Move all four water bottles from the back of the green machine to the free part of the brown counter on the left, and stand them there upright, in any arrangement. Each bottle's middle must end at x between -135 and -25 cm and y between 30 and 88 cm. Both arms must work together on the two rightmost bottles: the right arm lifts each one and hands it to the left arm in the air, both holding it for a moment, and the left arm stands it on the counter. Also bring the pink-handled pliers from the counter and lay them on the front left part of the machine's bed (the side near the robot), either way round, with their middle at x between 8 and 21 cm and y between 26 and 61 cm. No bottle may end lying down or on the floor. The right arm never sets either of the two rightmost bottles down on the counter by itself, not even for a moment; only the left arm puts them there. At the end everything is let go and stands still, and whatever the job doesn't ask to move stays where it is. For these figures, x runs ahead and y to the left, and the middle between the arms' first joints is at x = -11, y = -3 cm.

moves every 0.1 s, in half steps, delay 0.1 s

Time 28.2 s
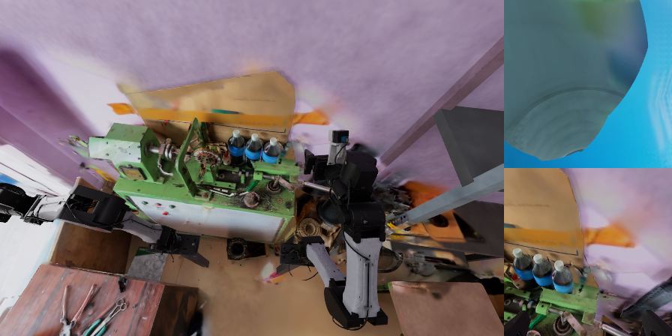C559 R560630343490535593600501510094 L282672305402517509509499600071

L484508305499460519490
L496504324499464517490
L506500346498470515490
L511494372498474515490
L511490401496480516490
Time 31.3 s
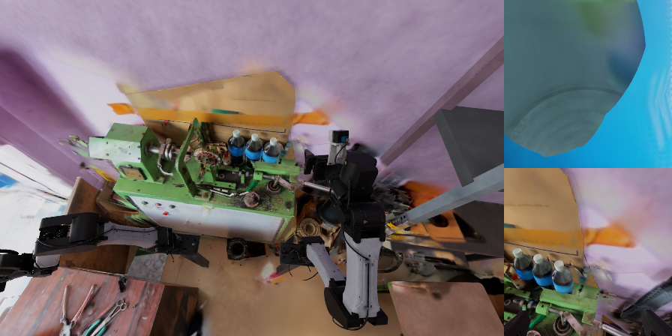C559 R560630343490535593600501510094 L282695256404511475475499597070

L508564500
L508564500
L508566500498500507490
L508576500498500509490
L511568501
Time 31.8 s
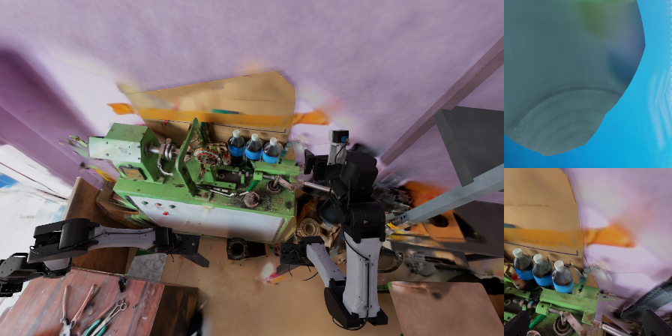C559 R560630343490535593600501510094 L282709256404510475475499597070

L515578502
L515580502
L513580501
L513588501
L511590501
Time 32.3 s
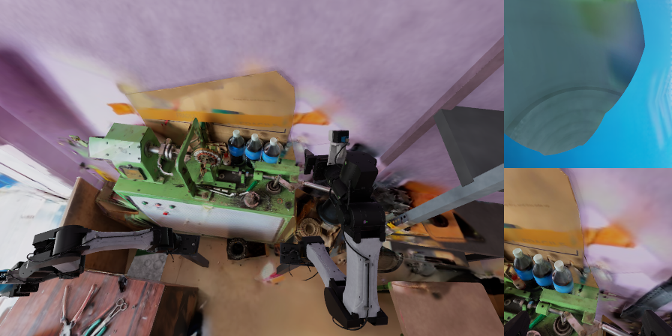C559 R560630343490535593600501510094 L283727256404511475475499597070

L506572500
L501552498498498509490
L499528498497498511490
L499512498496500514490
L502504499496500516490
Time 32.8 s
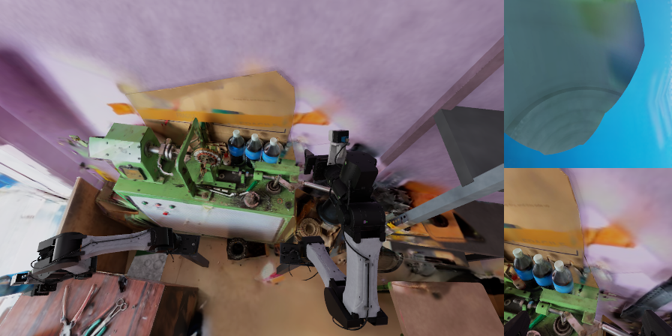C559 R560630343490535593600501510094 L284744257405516475475499597070

L502500499496500516490
L504498499496500516490
L504494501496500516490
L506494500496500514525
L509492502497500511525
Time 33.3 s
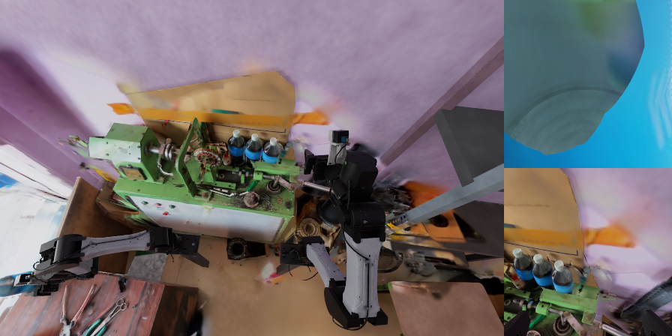C559 R560630343490535593600501510094 L283746256404514475475499597072

L511494501497500511522
L524554506502500487500
L529598506508500469500
L529614506510500462500
L547612512511500457500
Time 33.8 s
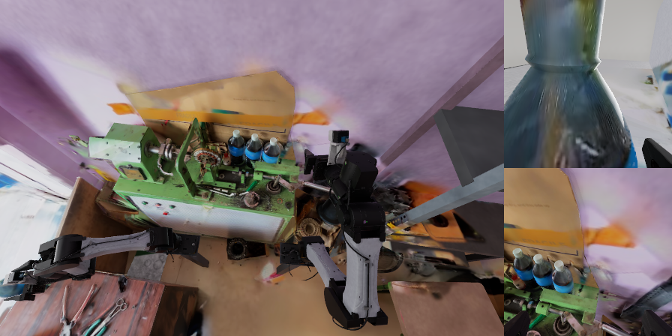C559 R560630343490535593600501510094 L281731256404491475475499597093

L560598514511500457500
L576552520513498457500
L581488521510498462500
L580446519509498460500
L577448515513498452500
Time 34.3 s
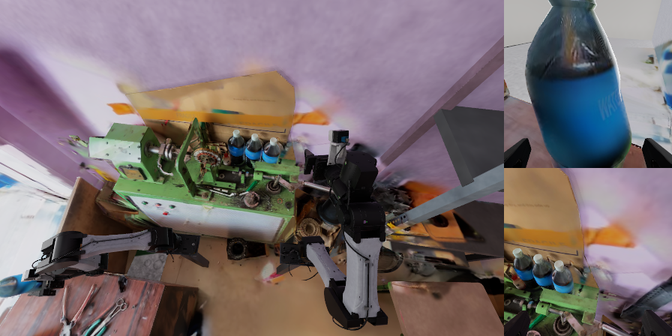C559 R560630343490535593600501510094 L296729260403504475475499597093

L570512505518486441500
L565578496523474429500
L557630490527462426500
L552646493526468430500
L554632487524464437500
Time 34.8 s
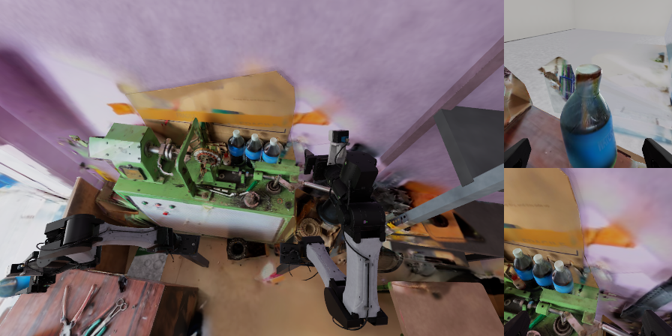C559 R560630343490535593600501510094 L302717261408516465464497593093

L557614480523456443500
L558596477522448446500
L554586478521446450500
L553582474522442452500
L558582471522440454500
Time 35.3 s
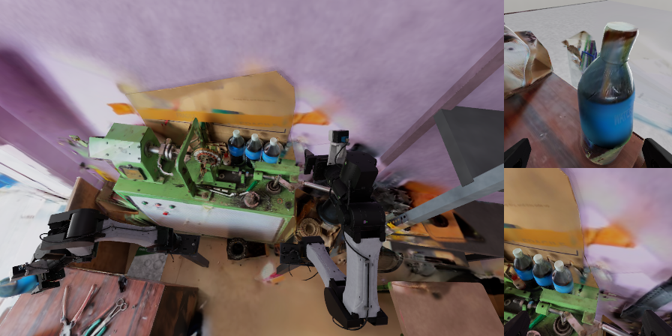C559 R560630343490535593600501510094 L305722259421531447442493581093

L563584472522440452500
L567582473520440453500
L569582472520438453500
L574586475520438453500
L578594476519438451500
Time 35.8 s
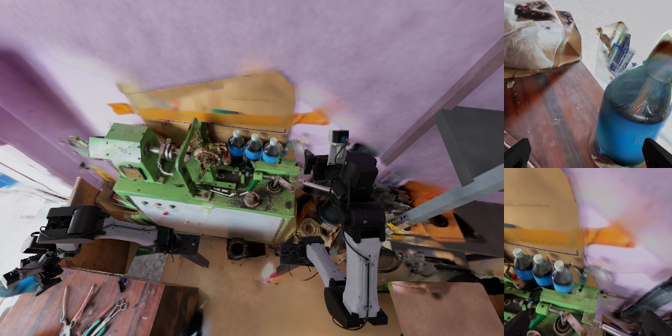C559 R560630343490535593600501510094 L304722255441541430420484558093

L587606477518440447500
L594608479520440445500
L596602481518440445500
L604604477519440443500
L609602481514456440500
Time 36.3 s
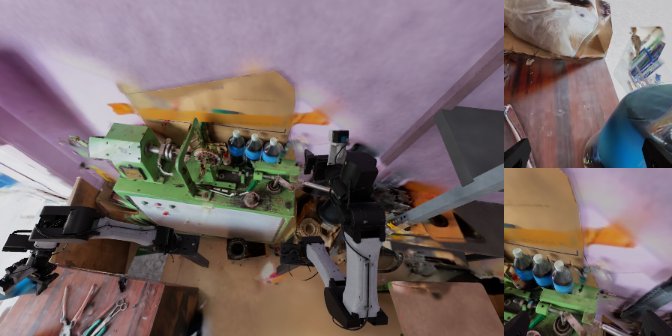C559 R560630343490535593600501510094 L301725252463551422407476528093

L616594485509470437500
L612576485508468441500
L596560481509464450500
L583554478508462454500
L586556480510462455500
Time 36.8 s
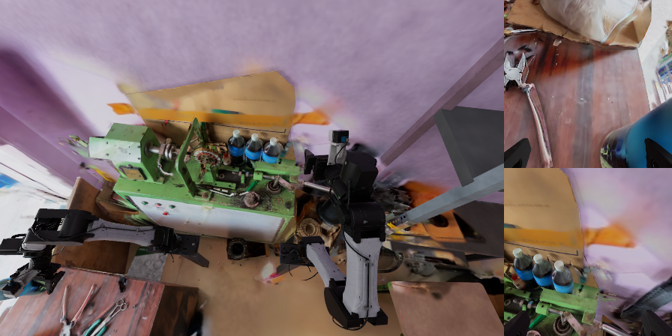C559 R560630343490535593600501510094 L305732250481560422402481510093

L593558482512460453500
L596558485512460453500
L595552492511470451500
L597546497509482452500
L596540500507490450500
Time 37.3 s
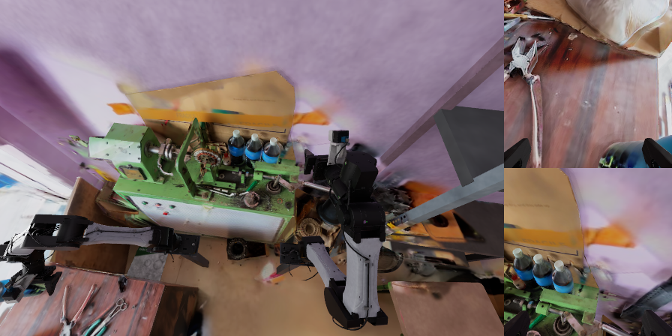C559 R560630343490535593600501510094 L305735248493564423402480492093

L591536499505492451500
L589534498505494451500
L587534498503494451500
L581530500503496453500
L573524500502496458500
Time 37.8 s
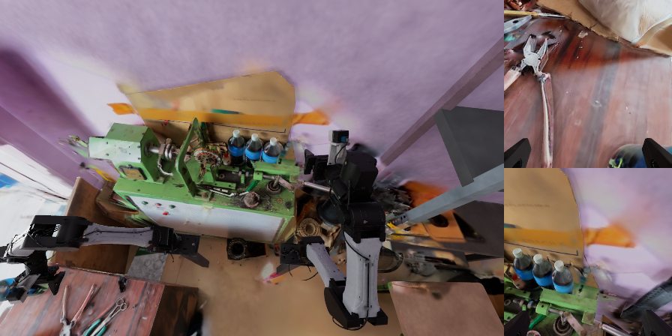C559 R560630343490535593600501510094 L309738247499565424402485489093

L561514501502498464500
L549504503502500470500
L543496504501500475500
L537494504500500477500
L530494504501500481500
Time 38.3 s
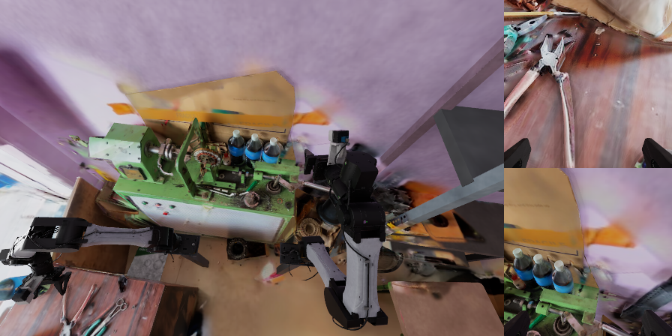C559 R560630343490535593600501510094 L313740247506566425401495488093

L523494502500500485500
L515494502499500490500
L509494502
L502494501
L498496501
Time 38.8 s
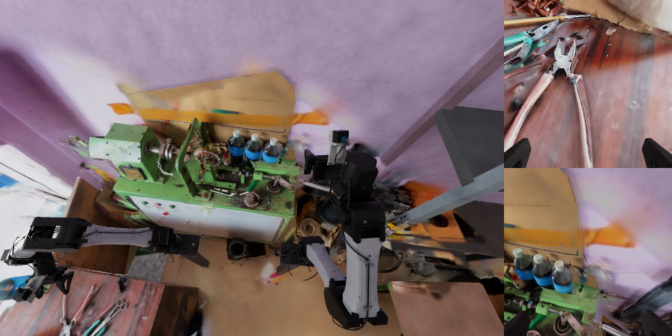C559 R560630343490535593600501510094 L317740247510565425401502488093

L496496501
L496498501
hold
L499504496502490501500
L500510492505480503500
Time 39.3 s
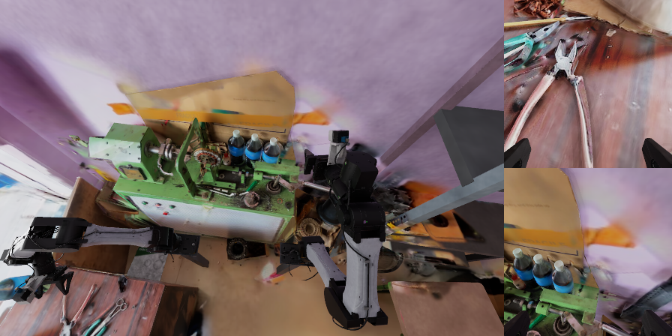C559 R560630343490535593600501510094 L316739247511565425401501487093

L504516491507472502500
L517522493507478496500
L527524499509484493500
L526520505509492493500
L516516506509496495500
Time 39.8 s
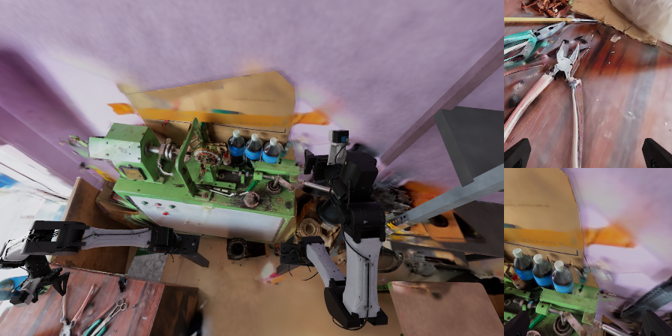C559 R560630343490535593600501510094 L315739245517565426403498476093

L512516505509498495500
L512516505509498495500
L509514504507498496500
L507512502
L505510503
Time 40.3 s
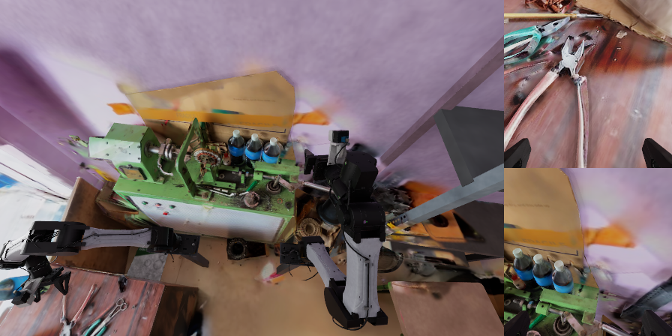C559 R560630343490535593600501510094 L316740246519567428403500475093

L502506501
hold
hold
hold
L506524484498502501483
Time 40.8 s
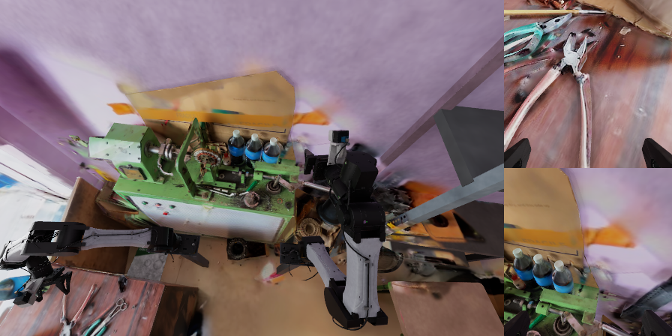C559 R560630343490535593600501510094 L317741246519567429403501475093

L510550468498502501483
L510556464498502501490
L501554466499504502481
L491548477497506505481
L488540487497506505476
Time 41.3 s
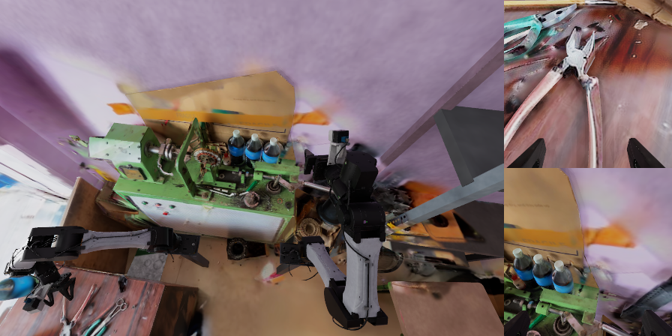C559 R560630343490535593600501510094 L320751241521568429404503474059

L487534491497506503485
L490526493497504503492
L492518494
L494508493497504503460
L496506495498504501460
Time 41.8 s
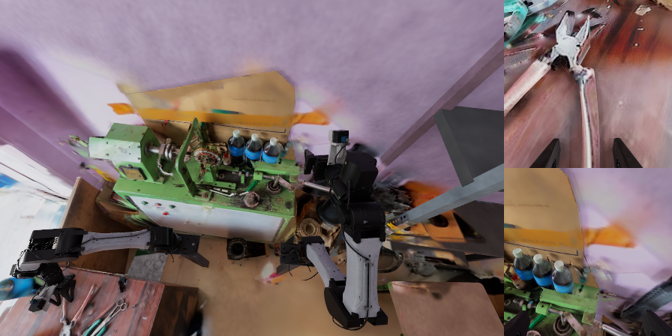C559 R560630343490535593600501510094 L319756241519568429403501475024

L496504495498504501476
L496502495498502501488
L496502495498502501488
L496502495498502501488
L496482495
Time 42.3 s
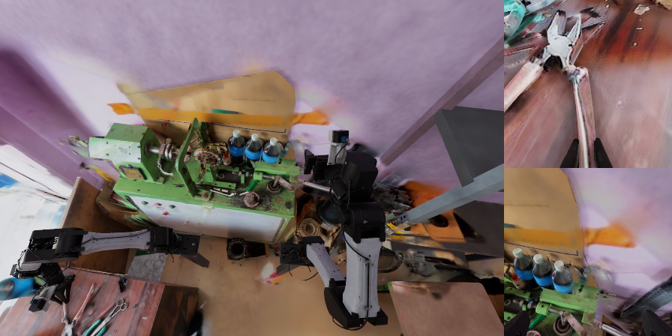C559 R560630343490535593600501510094 L319756241519568429403501476013

L496460495
L507430502499508502490
L517398510501514502490
L530394525504528505490
L522394533504540513490
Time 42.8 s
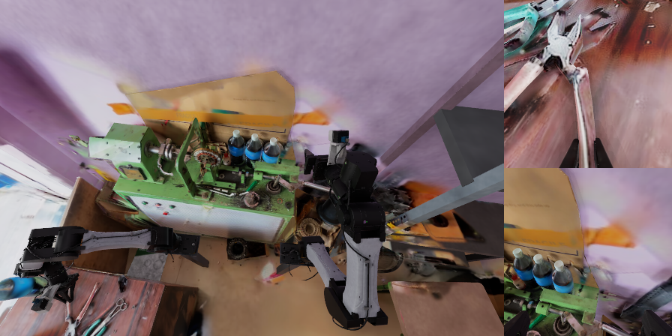C559 R560630343490535593600501510094 L326751242519569430402508481013

L520414540504550515490
L511436545505554517490
L502450549507558517490
L496452553507558517490
L491448550505558517490
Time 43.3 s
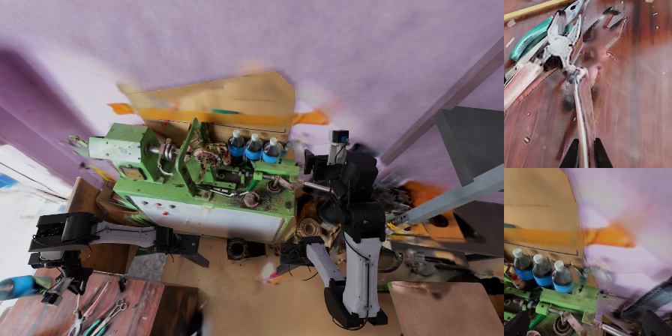C559 R560630343490535593600501510094 L341745251500575434401509511013

L490446551505558519490
L490448551505558517490
L492452552505560517490
L486452554504560515490
L484452554504560515490
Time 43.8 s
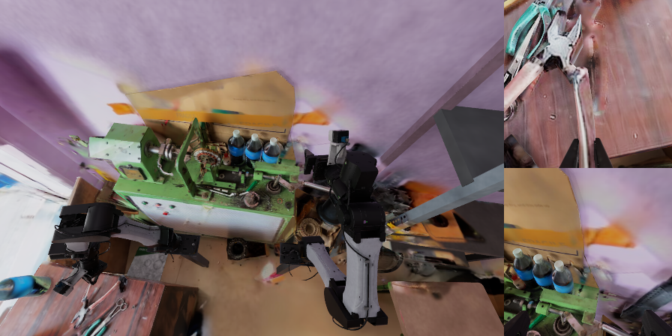C559 R560630343490535593600501510094 L350742260479580443410507543013

L479450556504560515490
L479450556502560516490
L479452556502560516490
L479454556502560514490
L479454556504560513490
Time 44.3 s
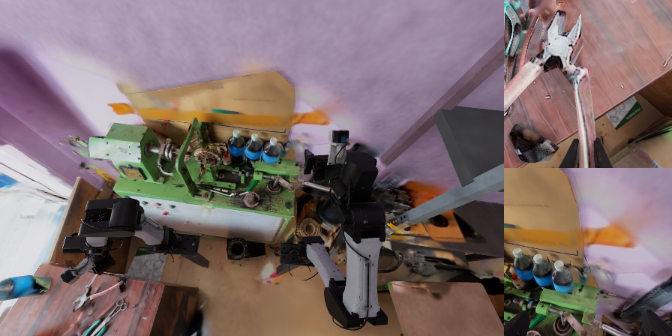C559 R560630343490535593600501510094 L354739269464583457429505571013

L479452558504560513490
L482454559504562513490
L486458560503562512490
L488462560503562512490
L488462560503562510490
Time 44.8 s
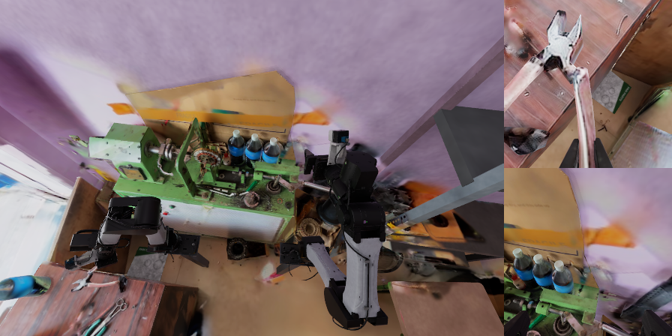C559 R560630343490535593600501510094 L357736277452584475457502590013

L487462558503562512490
L485460558503560512490
L484464544502546514490
L482464540502542514490
L482464538502540514490
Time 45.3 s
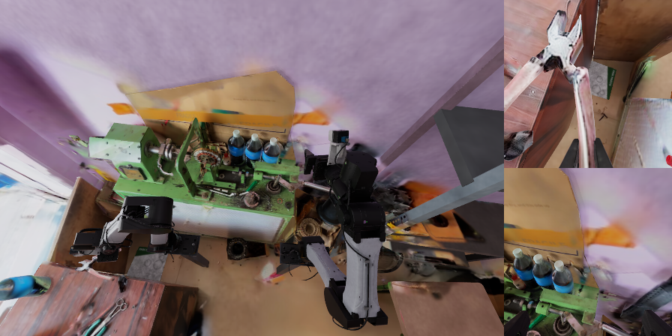C559 R560630343490535593600501510094 L359734285450586493487501599013

L481462537502538514490
L477462529502528516490
L474460526503526518490
L472458525504526520490
L470456527504528520490
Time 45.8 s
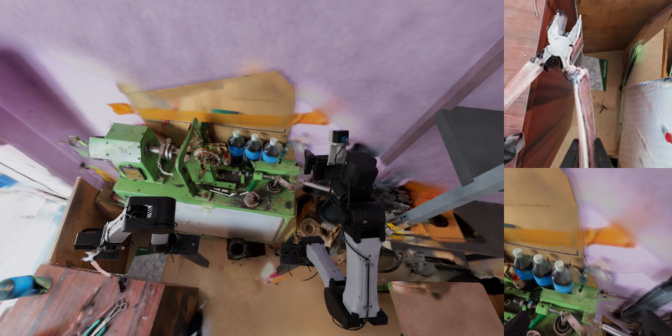C559 R560630343490535593600501510094 L361735289452588502503500600013

L468454528504528520490
L466454526504526520490
L462452521502520522490
L459450516503514524490
L458448512503510524490
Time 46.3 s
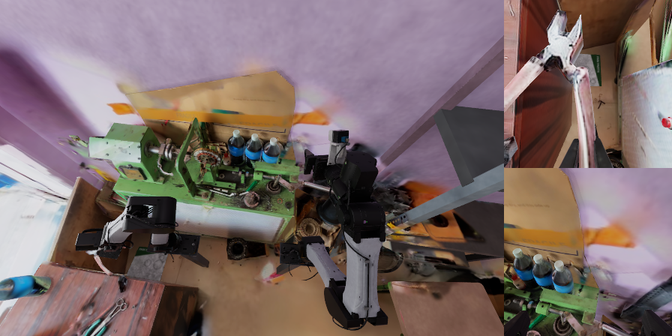C559 R560630343490535593600501510094 L363735292454589507514499599013

L457450510503508524490
L457450510503506524490
L455448509503506524490
L459454508502504522490
L468468505503504518490
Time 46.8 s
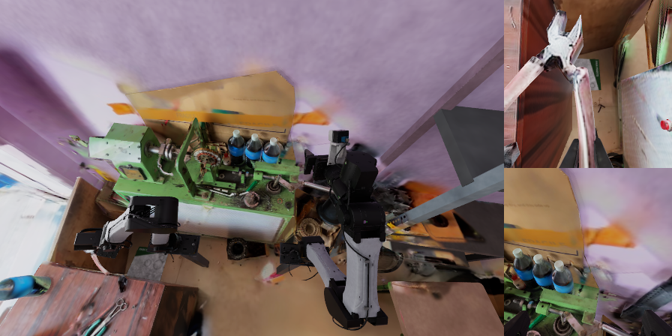C559 R560630343490535593600501510094 L359731293449585509516499599013

L485484504503502510490
L494496502
hold
hold
hold
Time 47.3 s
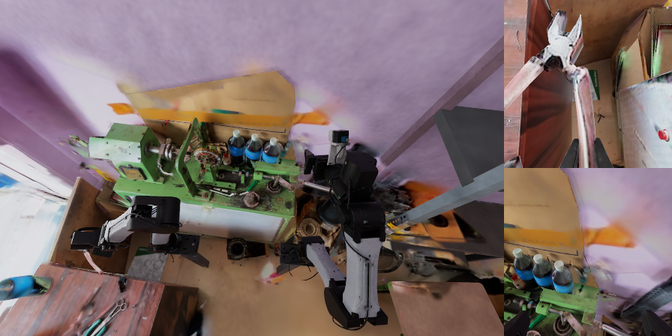C559 R560630343490535593600501510094 L357729293445583511517498598013

hold
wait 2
R493514510 L512496520500516500490
R483526521 L521488538498532501490
R478540531502500499500 L534486553501546502490
R481542537 L543488563502554499490
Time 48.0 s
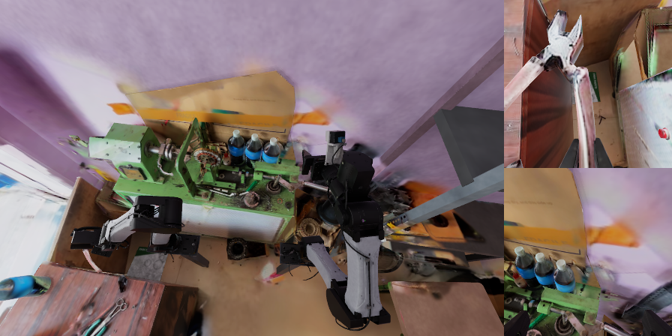C559 R556634345488536592599501513094 L358727296444581516527500596013

R486536537507508502500 L550494565503558497490
R486526537511508503500 L556498565503560495490
R484524538511508503500 L558500565503560497490
R486524539511508503500 L557498563505562496490
R484524540511508503500 L559500562505562496490
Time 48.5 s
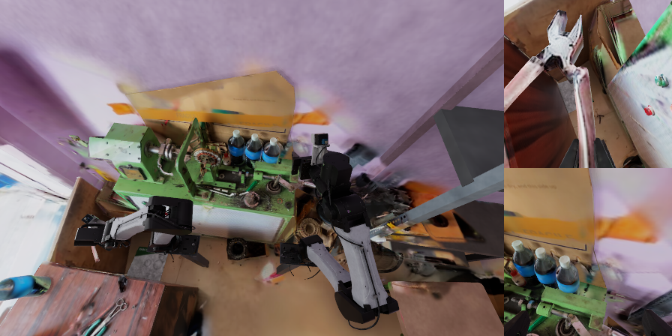C559 R552643351488536593599500513094 L364724306450580534557502582013

R484528540509508504500 L561502560507562496490
R482528540509506504500 L562500557508562498490
R481530543509506504500 L562496555510562499490
R479534543507506502500 L562496551512564499490
R477534542507506502500 L564498548514564498490
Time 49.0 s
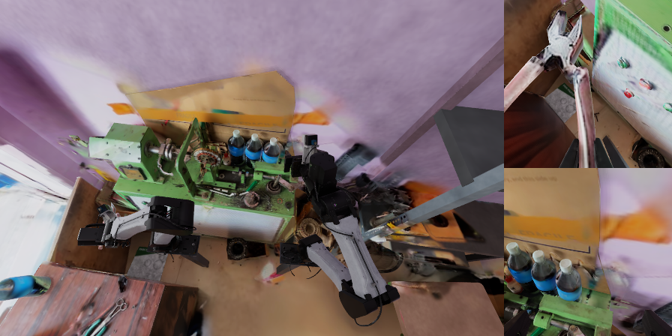C559 R548651358489534593599499512094 L372724313463579550582502557013

R479534541507506504500 L567500545513564496490
R480532541509506504500 L571500544515562496490
R479534541507506504500 L574498541517562495490
R477530538509504504500 L576498541519560493490
R476530538509504504500 L580498542520560490490
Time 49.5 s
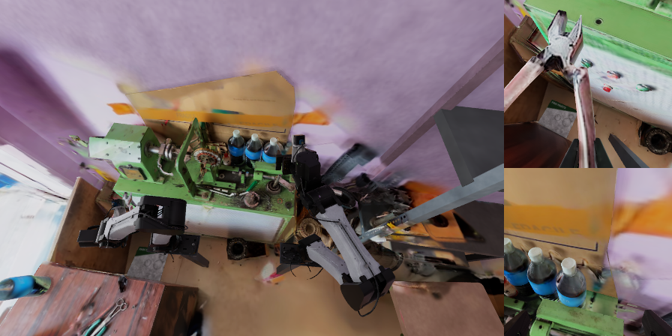C559 R542660365490534594599499511094 L380725319483577562597504523013

R477534538509504504500 L585496542520560488490
R477534538509504504500 L593494548520560488490
R477534538509504504500 L599494557521560486490
R479528535507504504500 L605502563520554484490
R480526533507504504500 L610510564519548478490
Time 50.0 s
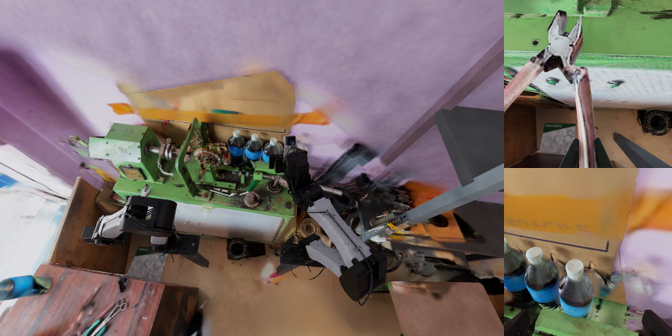C559 R538669372490532594599498511094 L390726326505574567599507485013

R484520525507504504500 L606516557516538477490
R487520520507504504500 L601518554512532476490
R487520520505504503500 L598518557510530476490
R488520518505504503500 L593516557507526475490
R488524518 L586512552506522476490
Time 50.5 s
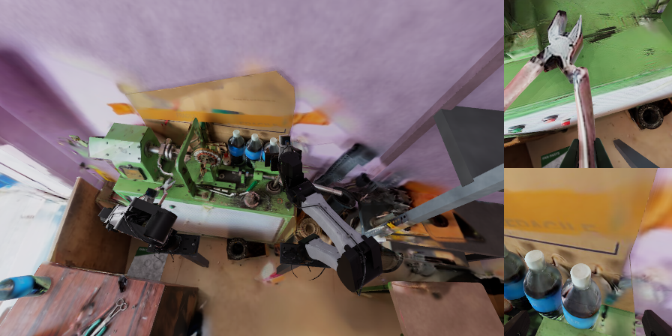C559 R535673376490529595599499511094 L405730338527572564589507456013

R488526518 L576508549504518476490
R488524518 L565510538502512477490
R490524515 L556514528499506475490
R491522513 L543518513497500474490
R493520510 L539520506495498476490
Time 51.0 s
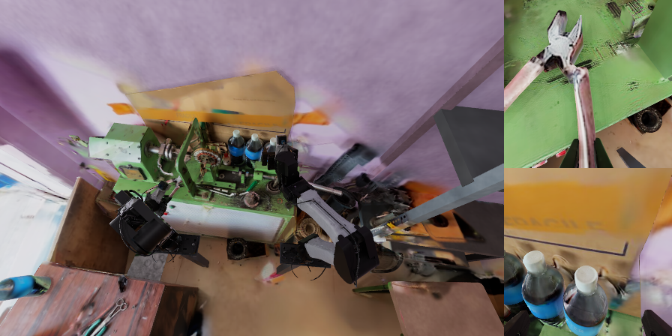C559 R533676379490529595599499511094 L412732347535570562583507445013

R495518505 L536516496496498478524
R497514503 L535510492496498478524
R500514500 L535510486494498479519
R500514500 L538512481490500478500
R500514500 L539516476488500479500
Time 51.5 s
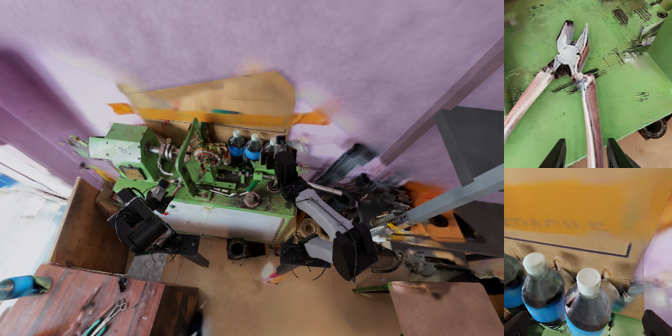C559 R532676380490528596599500511094 L411732349534568565584509446035

R500516500 L539516476487500477500
R500514500 L519500457488494479500
R500508500 L494480441491488484500
L473466435495486491500
L464450440499480498500
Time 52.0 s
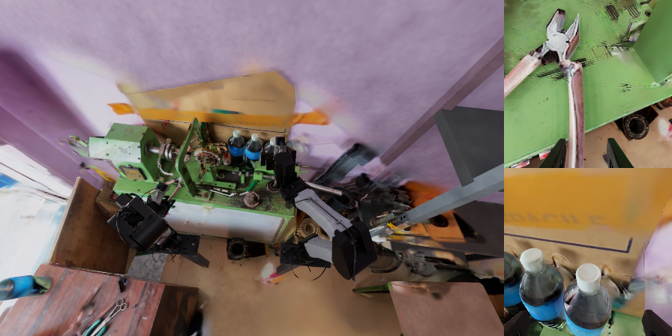C559 R532678380491528595600500509094 L411732342535568565589498454035

L468448445500478500500
L483456455500482500500
L495456466498488499540
L499456475497490497540
L496456480497490497540
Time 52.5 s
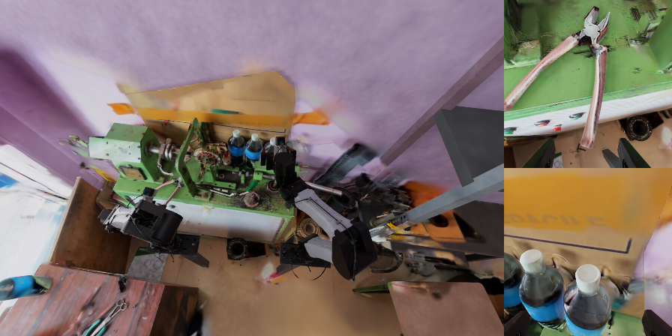C559 R532678380491528596600500509094 L404723334524568569595499468075

L497462482495490497520
L499468484495492497511
L500472485495494497500
L498476486494494500500
L498478486494494500500
